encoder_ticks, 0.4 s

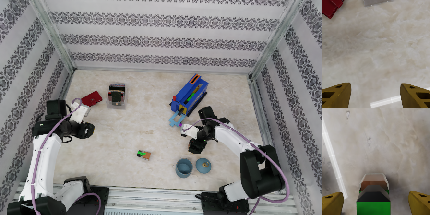R joints 18 87 49 -41 -17 -55, 254 -169 60, 9 33 -94, 97 -25 0, 66. L joints 11 60 55 -57 14 24, 248 316 183, 48 -13 -87, -25 -97 0, 50. Camera -121 -27 954, 53 2 -85, 5 -100 1
2258,3039,2610,1585,1852,1423,66,2178,2728,2672,1394,2207,2323,50

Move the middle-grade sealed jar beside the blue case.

2261,3035,2598,1596,1858,1424,23,2178,2728,2673,1394,2207,2323,50
